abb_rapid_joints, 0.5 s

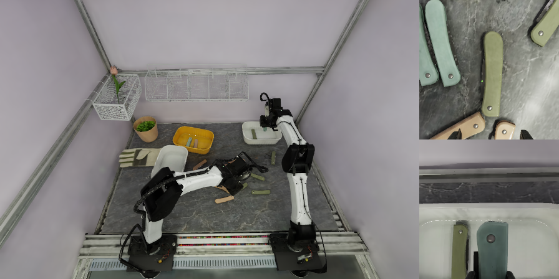R joints 2 148 145 -52 2 3, 631 -292 117, 58 -2 -81, -4 -100 0, 23. L joints -58 107 77 -36 -1 1, 233 -63 80, 20 -33 -92, -85 -52 0, 45. Camera -124 70 875, 64 -1 -77, -2 -100 1
T_ROB_R: MoveAbsJ [1.5,147.6,145.0,-52.1,2.4,2.6], vmax, fine, tool0;
T_ROB_R: g_MoveTo 22.8;
T_ROB_L: MoveAbsJ [-57.7,107.4,77.2,-36.5,-0.5,0.9], vmax, fine, tool0;
T_ROB_L: g_MoveTo 44.7;

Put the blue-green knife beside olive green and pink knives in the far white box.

T_ROB_R: MoveAbsJ [1.9,152.9,143.5,-49.8,1.8,2.5], vmax, fine, tool0;
T_ROB_R: g_MoveTo 0.0;
T_ROB_L: MoveAbsJ [-57.9,117.4,78.6,-26.2,-0.7,0.9], vmax, fine, tool0;
T_ROB_L: g_MoveTo 45.6;
